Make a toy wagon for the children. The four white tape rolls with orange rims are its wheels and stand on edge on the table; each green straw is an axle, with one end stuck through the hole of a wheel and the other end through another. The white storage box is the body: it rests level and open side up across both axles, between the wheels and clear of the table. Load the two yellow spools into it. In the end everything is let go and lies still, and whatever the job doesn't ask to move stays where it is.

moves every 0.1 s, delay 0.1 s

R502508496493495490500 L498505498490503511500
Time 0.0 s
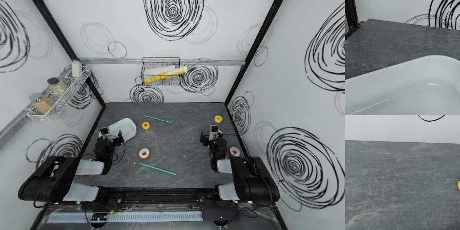C550 R562672363497524597600499503091 L404673360478522595597496523090

R503515493486490480500 L496510495480507522500
R509516489481487472500 L494506493473510530500
R511514488479485469500 L492501492471512533500
R514515485476484469500 L492503488467515533500
R516518482473484470500 L491508483464516532500
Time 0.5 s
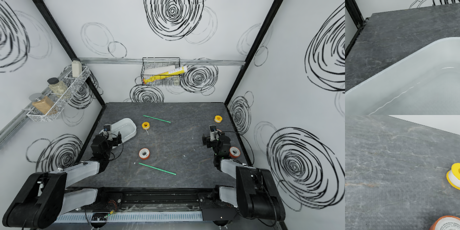C550 R566675361498540592596475513091 L401671359477534591596525515090

R519521479469485471500 L489509477462517530500
R522522477467486472500 L489507473462518528500
R523520476466485473500 L487506466462519526500
R525516474465486474500 L486504461461520524500
R527514472464485476500 L483507455460520521500
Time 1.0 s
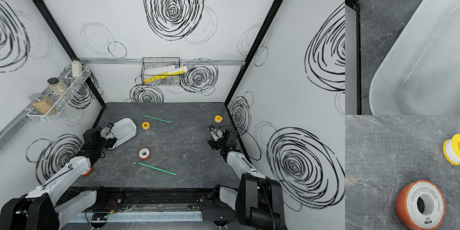C550 R576678357504568574579453539091 L395669353475560576581556483090

R528513469463485478500 L482509451459519518500
R530511466462485481500 L479511445458517517500
R530509465460485483500 L477510442457516516500
R529505464459487484500 L476510442456515514500
R528502463459488485500 L476511442456515512500
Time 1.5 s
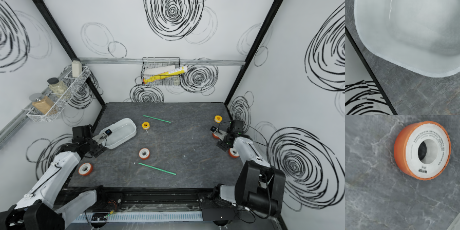C550 R588679351515589543559457568091 L386669337470583548562555444090

R525499462458488486500 L478511442455515509500
R524496462457489486500 L479510442455515507500
R523493466459489487500 L481506446457516505500
R522491469461489488500 L483504449458516503500
R519495475470492491500 L487506459466513501500
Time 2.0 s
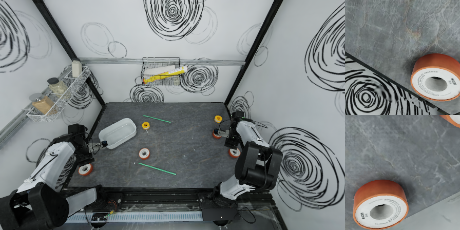C550 R598677346529596505544482588091 L376674320465593507547524415090

R514500480477494493500 L489509468474510499500
R509511481485497497500 L492516476484506498500
R506520483490498500500 L493523481491502498500
R503516486493499501500 L497519486494501498500
R501512488494499501500 L499511492495501499500
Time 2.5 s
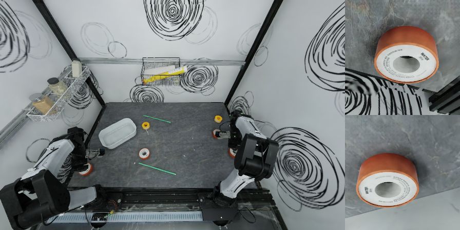C550 R603680342535593490539495592091 L372680311465593488540504409090

R501505492495499500500 L499503497497501500500
R500504492495499500500 L500501495497501499500
R499504490495499501500 L501501494497501499500
R499504490494499501500 L502501493496501499500
R499503490495499501500 L502501493496501499500
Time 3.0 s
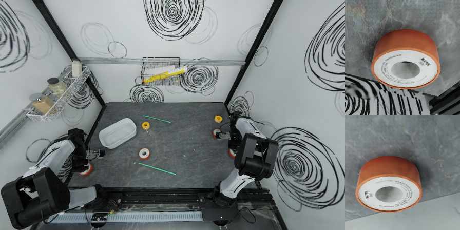C550 R603681342535593490538496592091 L371681312464593488540504408090

R499502492496500501500 L502501493496500499500
R499501493497500500500 L502501494497500499500
R499500496 L502501495
R500500498 L501500497
R500500499
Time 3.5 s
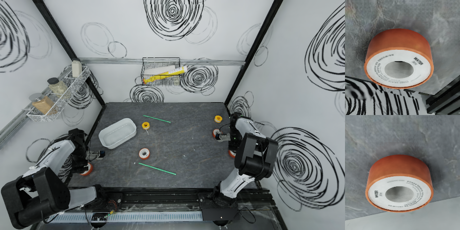C550 R603682340535593487538499593091 L372681310465593486539501408090

hold
hold
hold
L497512505502501499500
L494525511504501499500
L491534512504501499500
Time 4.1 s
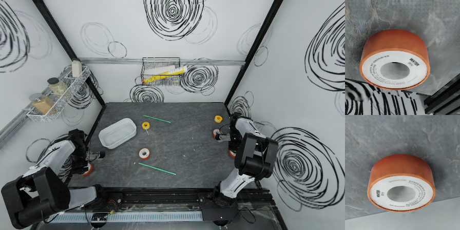C550 R603682340535593486538500593091 L372683309465593485539499408090

L489537515505502500500
L488533514506502501500
L488531512506502501500
L490525510506501501500
L492520509505501501500
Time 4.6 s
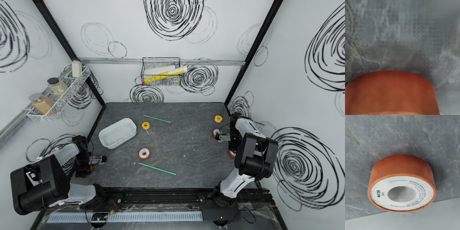C550 R603682340535593486538500593091 L369697308467593482539497408090

L494514509504501500500
L495511508504500500500
L497507507503500500500
L500505505
L502504502501500498460
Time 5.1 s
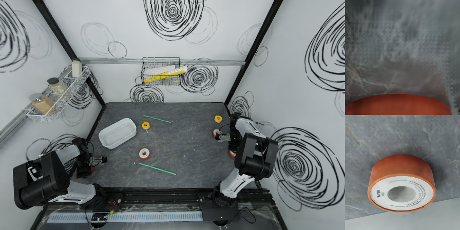C550 R603682340535593486538500593091 L367701309466592484539499408090

L503504501500500498460
L506490502501500497460
L508476503502500496460
L522473507505501491460
L533472514509503489490
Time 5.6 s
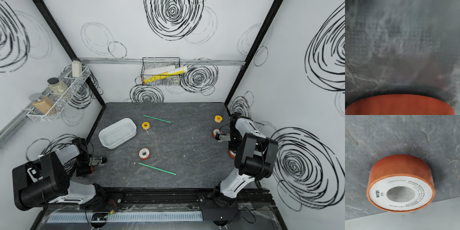C550 R603682340535593486538500593091 L368699308468593483539497408071

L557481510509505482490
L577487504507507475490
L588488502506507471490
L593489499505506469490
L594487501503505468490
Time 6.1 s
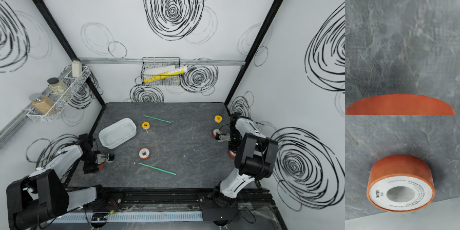C550 R603682340535593486538500593091 L390692312487599495527499404071

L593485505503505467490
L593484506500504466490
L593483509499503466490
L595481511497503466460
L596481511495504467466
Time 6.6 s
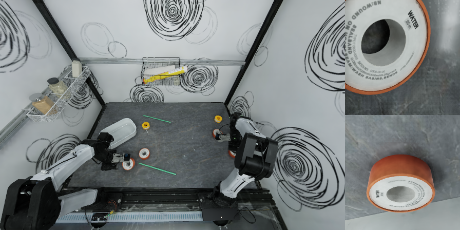C550 R603682340535593486538500593091 L423689311521598494511491401031

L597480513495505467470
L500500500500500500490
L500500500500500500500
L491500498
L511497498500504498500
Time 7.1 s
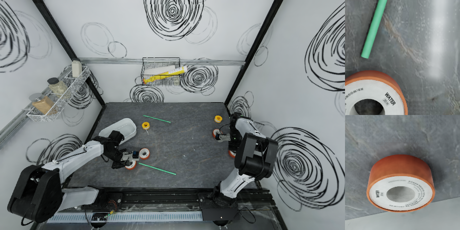C550 R603682340535593486538500593091 L437689312534593487505485401000

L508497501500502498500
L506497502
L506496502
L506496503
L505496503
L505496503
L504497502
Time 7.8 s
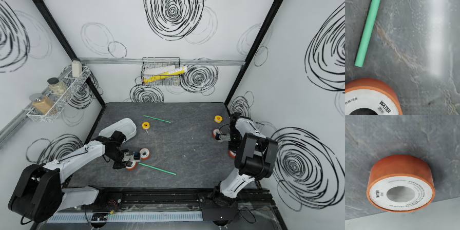C550 R603682340535593486538500593091 L439688311533593486502485401000

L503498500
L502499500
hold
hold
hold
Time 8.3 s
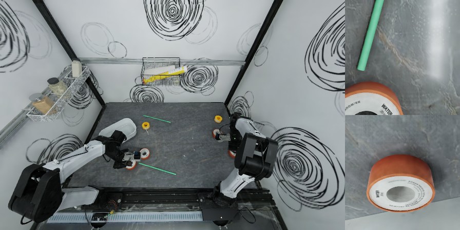C550 R603682340535593486538500593091 L439688311535593486502485401000

hold
R503514504502500501500 L497489499
R507528507504499501500 L493479497499501501500
R511539505504499501500 L491469499499499502500
R512545504503499501500 L489464499499498503500
R511541504502499501500 L492472505498490509500
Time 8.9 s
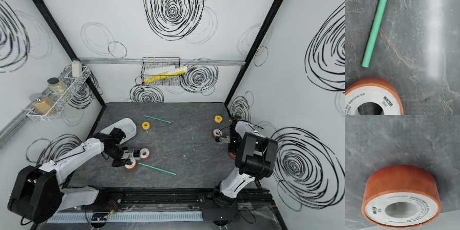C550 R605689338535593487538499593091 L439681312535593486503484401000

R509536504502499501500 L495483510495484514500
R506527504502499501500 L503493519494476522540
R504521502501500502500 L510499526493471527540
R502514502 L516501532494469530540
R500509501 L518500535495468532540
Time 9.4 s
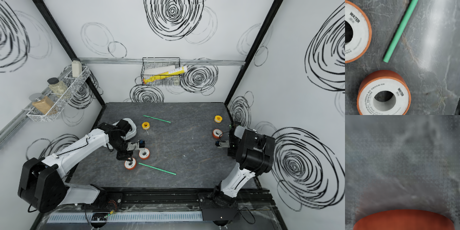C550 R608700337535593487538499593091 L444674320521597486524481405042

R498506499499500502460 L520500535496467532540
R497505498498500503460 L520501533497467531523
R495488502501500503460 L517503529500469529508
R492471506504501503460 L514503526502471528500
R480468512509502507460 L507508517501479523500
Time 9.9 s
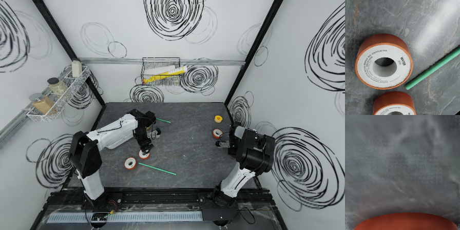C550 R608700337534593487538499592071 L460674335496599484559490420089

R471469518516503511460 L501513510500487518500
R452477525523504517490 L491520499496493514500
R436484530527504523490 L486523495494498512500
R424486532530503527490 L487517497496500509500
R420484537533503529490 L488511498498501507500
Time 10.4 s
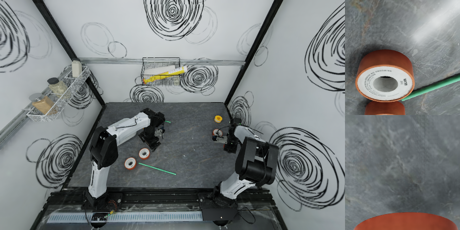C550 R595691343521598506541485590071 L464680338485597479570496429089

R419481540533503532490 L488507498499501506500
R418479544533503533490 L488506498499501506500
R418478545531502536490 L489505499500501506500
R416476545530500538490 L489505499500501506500
R417478544525498541490 L490504499500501505500
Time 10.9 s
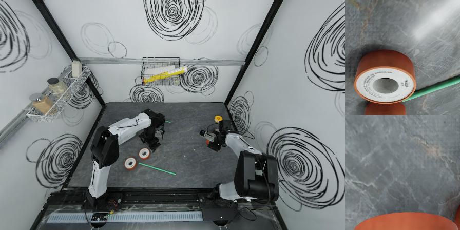C550 R565688352489592537549472583071 L463681337482596478570497429089

R418479543522496542490 L493503500500500503500
R419477542518493544490 L496502500
R419478538515491544490
R418473538513489544490
R417466539512488544490
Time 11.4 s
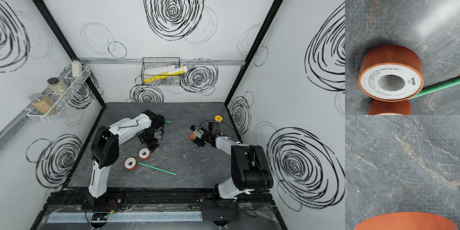C550 R537688363450571550556482581071 L461682337479595478570499428089

R422468536510487540490
R427469535509487536490
R444477529509490527490
R458486522509492519490
R477499513507495511490
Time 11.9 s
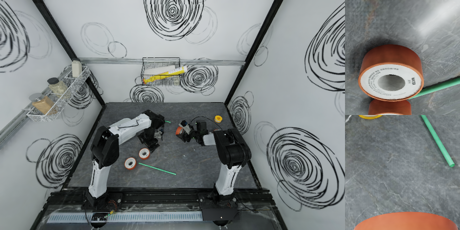C550 R512689372423546545551501586071 L461682337479595478570499428089

R488508508506497507490
R492503507506497505490
R493496506506497505490
R494491505505497504490
R494491504505497504490
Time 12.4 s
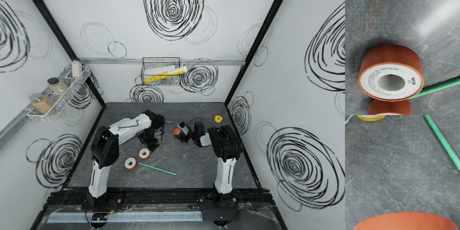C550 R510694374421542544550502587071 L461682337479595478570499428089

R494491504504497504490
R494491504504497504490
R494492503504498503490
R496493503503498503490
R497494503502499502490
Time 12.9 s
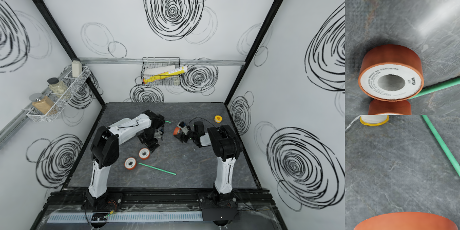C550 R509692374419539544548501587071 L461682337479595478570499428089

R498497502
hold
hold
R500502499
R500502499
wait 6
R501508500499501499490 L492509499497500504500
R502515500499502499490 L484519497493500507500
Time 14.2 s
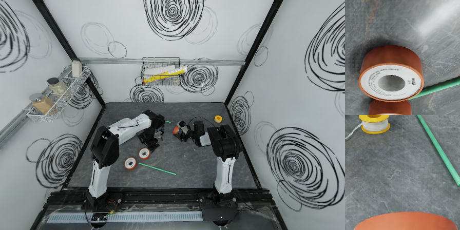C550 R508691375418537544548500588071 L461682337479595478570499428089

R501517500 L484529498495500505500
R501513501 L486537499498500503500
R502510499499503499520 L490539497500501501500
R503511498497503498520 L494537498501502500500
R503511496497502498518 L495529500501502500500
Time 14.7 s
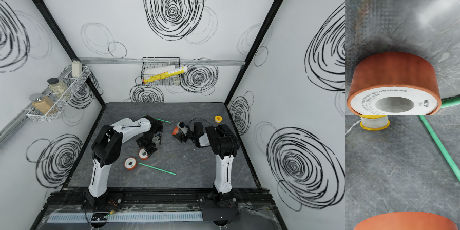C550 R508694375418536544548500588080 L456693334474593472571499430089

R504509497498501498500 L496523501
R510497493500500499500 L496517501500501500500
R517486490502499499500 L496515500
R522483486 L496510500
R525477487503499499500 L496506500498502501500
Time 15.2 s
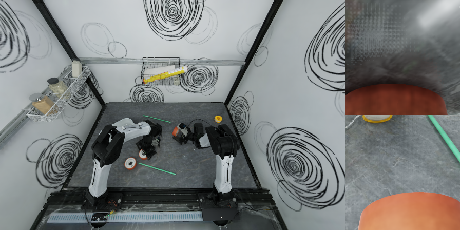C550 R509695373418538544548501588089 L454700332474593473571499430089

R524479488504499498500 L496503500498502501460
R523486485502499497500 L497501500498502501460
R526491491503501490500 L503484499499502498460
R530494498505503484500 L509466498499503495460
R533496499506503478500 L523464498501506486460
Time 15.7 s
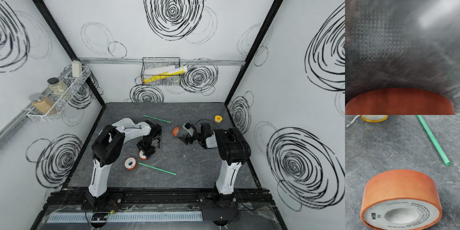C550 R519689370421540546549496587089 L454700332474593473571499430071

R537500499505503472500 L536466498503509478490
R543502497502502466500 L551470494504514469490
R549502495500501461500 L563475493505518462490
R554500492496500457500 L570478491506520459490
R557500488492499456500 L573478492507521457490
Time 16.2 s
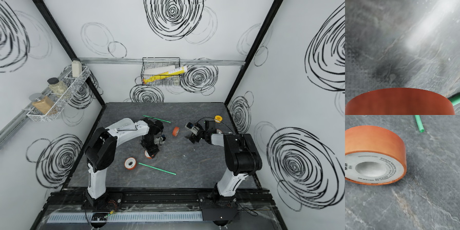C550 R531687371439561551546475585089 L467692331497597478560484422071

R559505484486497455500 L576476493508521456490
R561510481481496456500 L578474494508521455490
R562506479478495457500 L578480493506522455490
R562502478476493458500 L577486492505522456490
R563498477473492459500 L576484491505523456490
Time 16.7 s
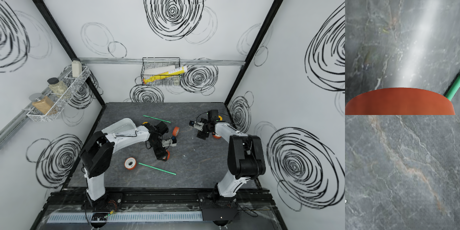C550 R550684374475587542528465589089 L491689326536591478530466411071

R563494476472492460500 L575483491506524456490
R563491475471492461500 L575482492508525455490
R562489474469492462500 L573479493510525455490
R559488476470492464500 L571478493513526455490
R556486479471493466500 L568478492515526456490
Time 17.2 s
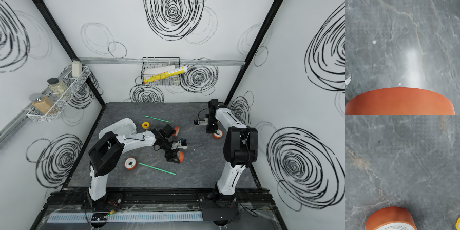C550 R569679376514597520507479597089 L515687323566569469491467406071

R545492482477495474500 L565478493517525457490
R534498485482496481500 L562477493518524457490
R524511483487498490500 L551482495516519464490
R518520483491499495500 L539488496514515470490
R513517484493499497500 L525497498510509480490
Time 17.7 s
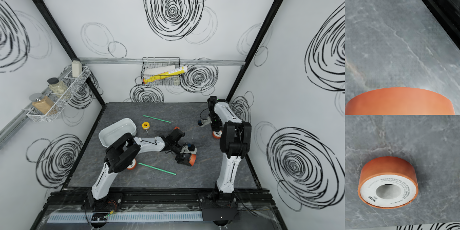C550 R579679376535593506500494600089 L534689319579546459460488409071

R510511486494499497500 L515505499507506487490
R508502490495499497500 L511501500505504490490
R507500491495499497500 L509497499504504491490
R507500489495499497500 L508493498504504492490
R507500489495499497500 L507492498503504493490
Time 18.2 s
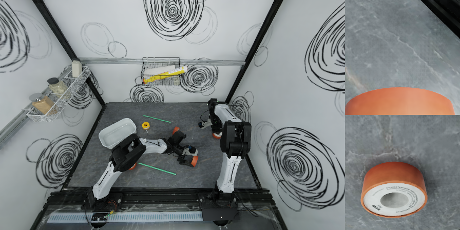C550 R581682375535593505500495600089 L537692320581542459457495410071

R507500489495499498500 L506493497503504493490
R505501490495500498500 L506493497503504493490
R504500492496500499500 L505494497503504494490
R501500495 L504496498502503496490
R500501497 L502498499501502498490
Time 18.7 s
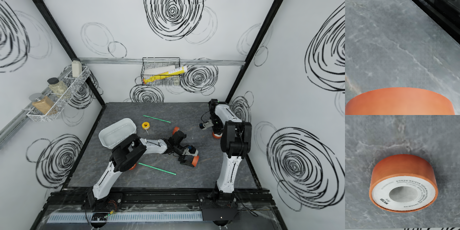C550 R582682373537593501499499600089 L538691319582539458455499411071

L502497501
L502497502
L501498502
hold
hold
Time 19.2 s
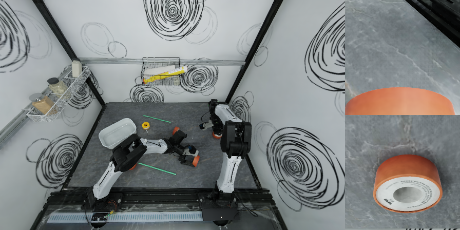C550 R582683372537593500499500600089 L539690319582538457453501412071

hold
R501515505501500501500 L498508502
R503530509502499502500 L496516503498499502490
R506540510502499502500 L496518503
R507543511502499502500 L496517502
R506536511503499502500 L497511502
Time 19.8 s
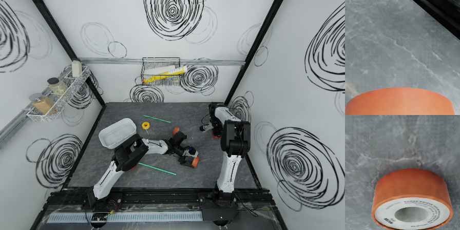C550 R584691372537593499499502600089 L538694318581538456453498412071

R505529510504499502500 L496509503
R503522508503500502500 L495510503499499501520
R501518507 L495510502499499502520
R500515506 L494510503499499502517
R499513505 L493507504
